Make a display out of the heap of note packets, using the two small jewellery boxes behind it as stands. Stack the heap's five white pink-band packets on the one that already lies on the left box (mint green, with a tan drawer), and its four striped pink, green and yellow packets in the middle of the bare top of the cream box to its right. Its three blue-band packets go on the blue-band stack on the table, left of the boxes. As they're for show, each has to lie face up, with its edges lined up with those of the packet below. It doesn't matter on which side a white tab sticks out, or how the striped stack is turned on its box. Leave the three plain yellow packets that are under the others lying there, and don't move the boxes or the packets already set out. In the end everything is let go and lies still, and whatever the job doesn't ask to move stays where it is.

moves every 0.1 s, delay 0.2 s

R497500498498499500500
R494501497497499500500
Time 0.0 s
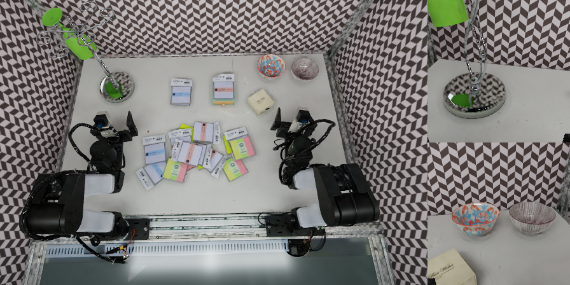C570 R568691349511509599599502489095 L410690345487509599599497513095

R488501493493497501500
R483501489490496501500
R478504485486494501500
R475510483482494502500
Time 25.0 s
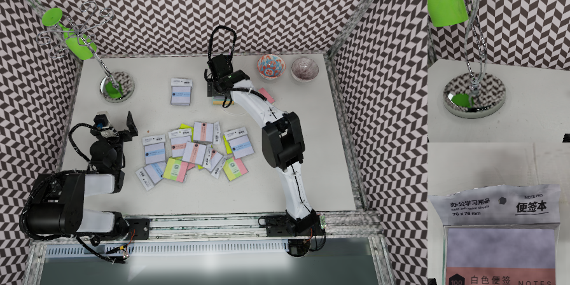C570 R508708383500586551600500500094 L410690345487509599599497513095

R481466427501470500500
R474478429503461502500
R470489434505454503500
R469495437505451504500
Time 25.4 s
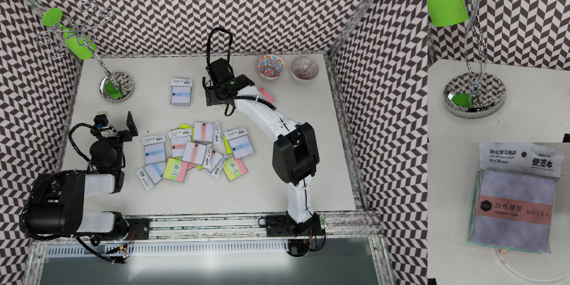C570 R506698365493588548598498518094 L410690345487509599599497513095

R467494437506449505500
R465492436506448506500
R465491436506448506500
R467492436505449506500
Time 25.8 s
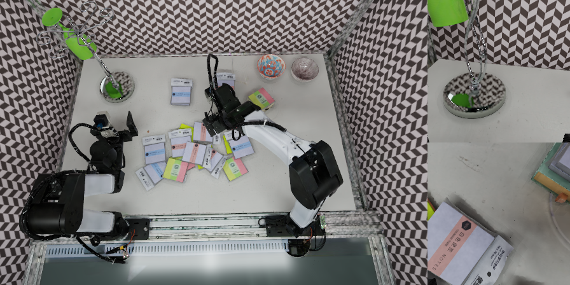C570 R501703343473589537580499560094 L410690345487509599599497513095

R472493443505456506500
R477493449504462506500
R482491462503471505500
R486490472503478505500
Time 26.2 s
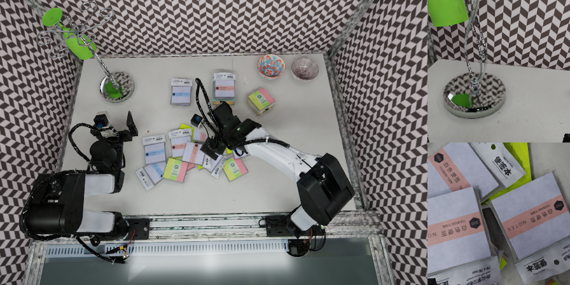C570 R493705324457588521544500590094 L410690345487509599599497513095

R491489482502486505500
R496489488501492504500
R497487492501495504500
R498487494501497504500
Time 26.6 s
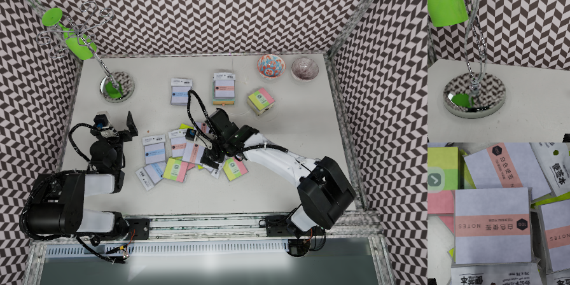C570 R490706317452587513526500597094 L410690345487509599599497513095

R498487494501497504500
R498487494501498504500
R498489495501498503500
R499495496
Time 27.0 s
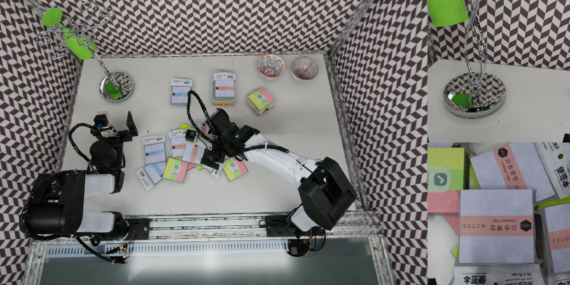C570 R489705316451586512523500597094 L410690345487509599599497513095

R500501497
R501503498
R501502499
hold
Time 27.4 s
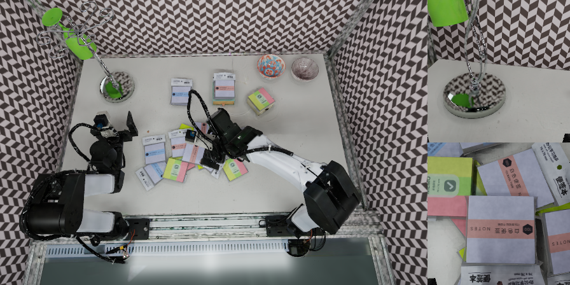C570 R489702315448585512521499598094 L410690345487509599599497513095

hold
R495504502
R489507503
R480516506
R473524510500502500500
R476528513500503501500
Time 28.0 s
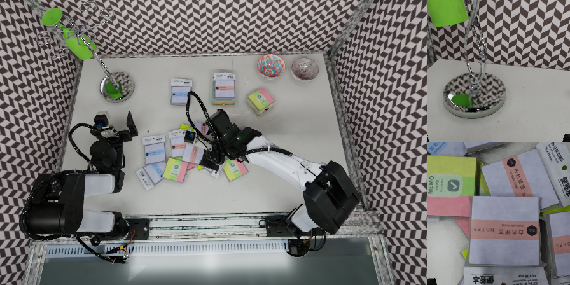C570 R488703314448585511520500598094 L410690345487509599599497513095

R481527515501504502500
R488521515503505503500
R492520512502504502500
R496519508501504500500
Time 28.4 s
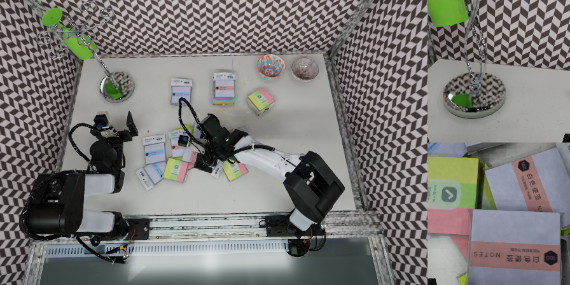C570 R482712314448585508518501598094 L410690345487509599599497513095

R497518507501503500500
R499514506501503499500
R500512506500503499500
R500510506500503499500
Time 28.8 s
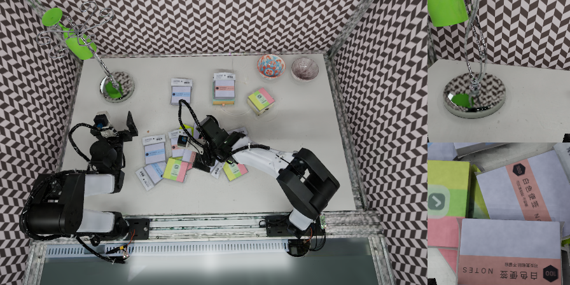C570 R481715315447584510519500598094 L410690345487509599599497513095

R500509505500503499500
R500509505500503498500
R501510504499503498500
R501509503499503498500
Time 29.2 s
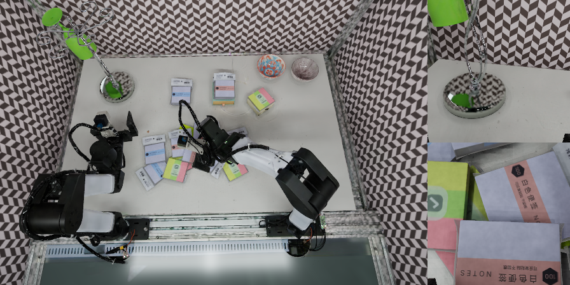C570 R480716316446584511519500598094 L410690345487509599599497513095

R500504503
R500500503
R499499502
hold
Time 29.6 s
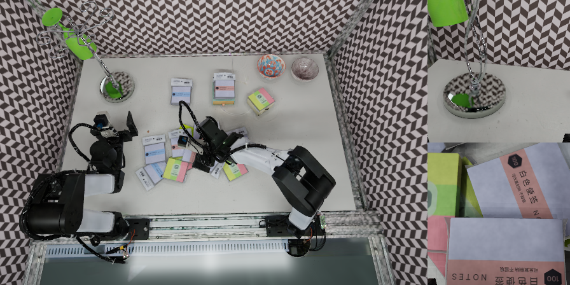C570 R481718316448585511521500598094 L410690345487509599599497513095

hold
hold
R499498500500500500474
R499497500500500500474
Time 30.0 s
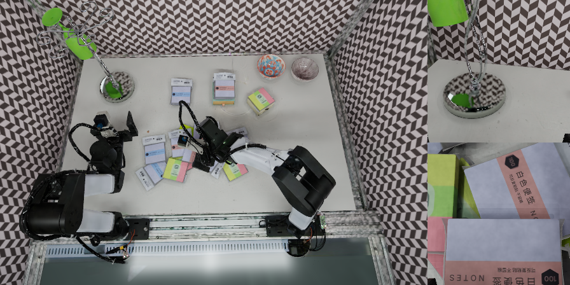C570 R481718316448585512522500598094 L410690345487509599599497513095

R499497500500500500485
R499497500500500500493
R499491500500500500493
R499485500500500500493
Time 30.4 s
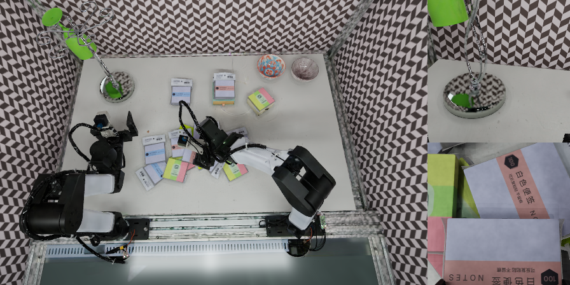C570 R481718316448585512522500598076 L410690345487509599599497513095

R501467505500503501490
R503450509501506501490
R512445527501521502490
R520446542502534502490
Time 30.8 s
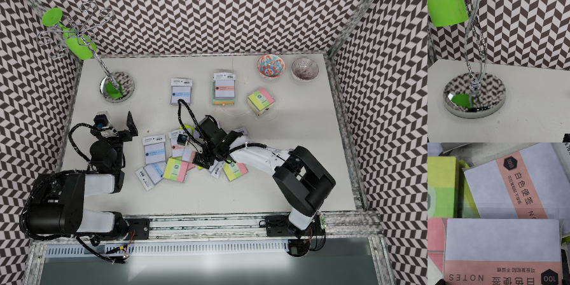C570 R481716317450586511523501597076 L410690345487509599599497513095

R529463555501546501490
R535479561499552500490
R536488563499555500490
R535494564499556500490
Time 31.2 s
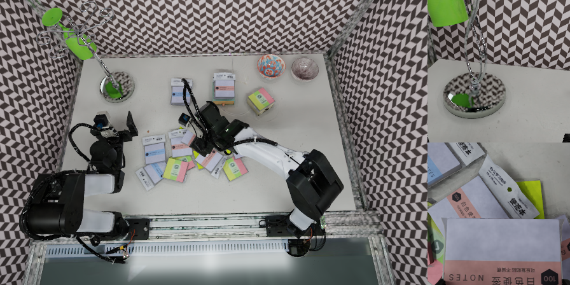C570 R483702329454584528551500586076 L410690345487509599599497513095

R535498563499555500490
R537498560499554500490
R535496552500548500490
R533495544500542499490
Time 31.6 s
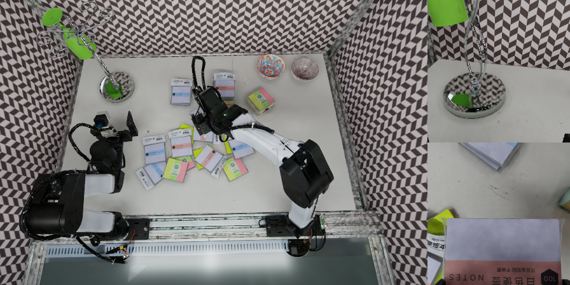C570 R490701346470585544584501554076 L410690345487509599599497513095

R528497530500532499490
R524498520499524498490
R519499509499516498490
R514498505500510497490
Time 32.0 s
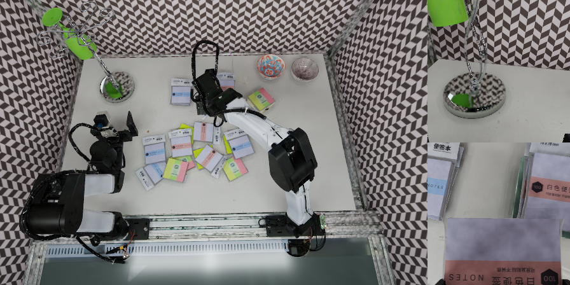C570 R496700362491585552599503513076 L410690345487509599599497513095

R512498503501506497490
R510497504501504498490
R508497504501503498490
R508497504501503498490
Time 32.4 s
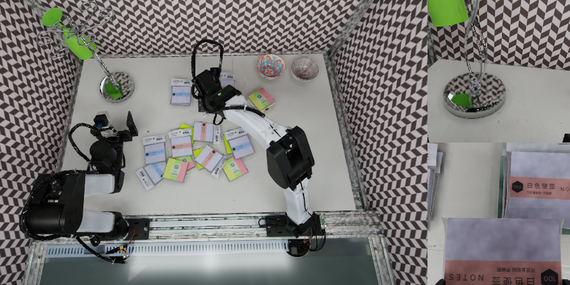C570 R498701363496586551600502505076 L410690345487509599599497513095

R507497504501502498490
R505498504
R503500502
hold
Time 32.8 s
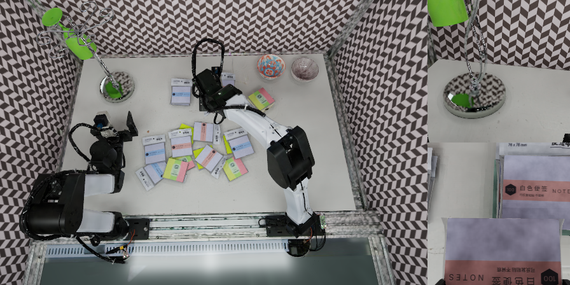C570 R499700363498585552600501502076 L410690345487509599599497513095

hold
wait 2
R503500507
R506499514
R513499527500501500490
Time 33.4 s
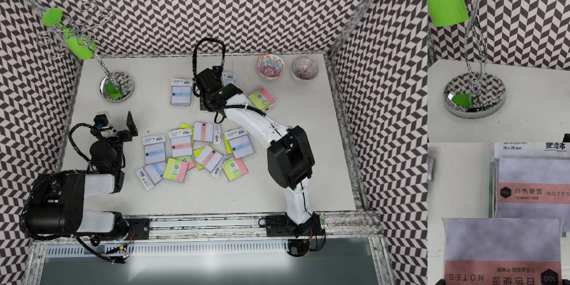C570 R500700364499585552600500502076 L410690345487509599599497513095

R518499536
R519505538
R517512535
R508520519498496500490
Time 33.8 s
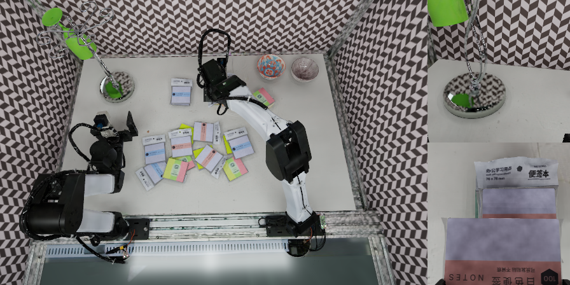C570 R505699374501584554600500498076 L410690345487509599599497513095

R500525507498496500490
R494521500498495501490
R491518499499496502490
R492514499499496502490
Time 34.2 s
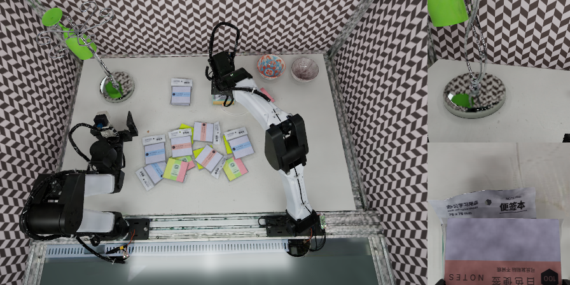C570 R511704382504585553600499496076 L410690345487509599599497513095

R492511498499496501490
R493508497499497501490
R493508497499497501490
R494507497499497501490
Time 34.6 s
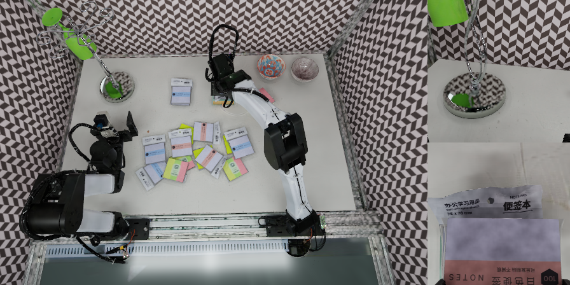C570 R510707382503585553600499497076 L410690345487509599599497513095

R494507497499497501490
R494507497499497501490
R495504498
R496502498
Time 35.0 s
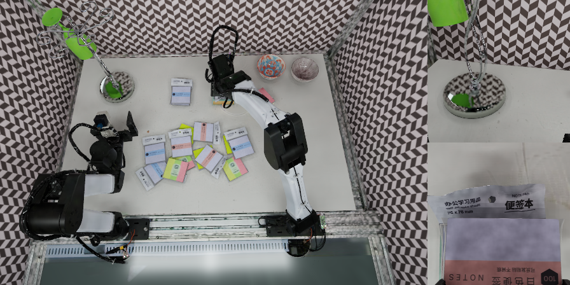C570 R510708382502585553600499498076 L410690345487509599599497513095

R497500499
hold
hold
hold
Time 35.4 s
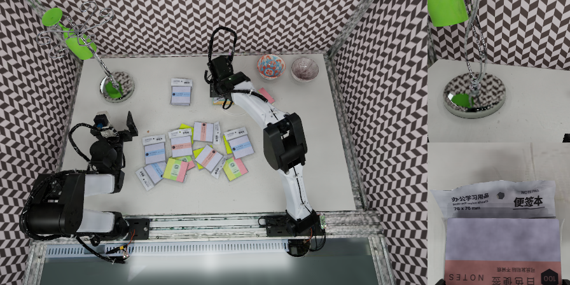C570 R509709382500585553600500499076 L410690345487509599599497513095

hold
R501500499500500500519
R501500499500500500519
R501500499500500500514
R500497501
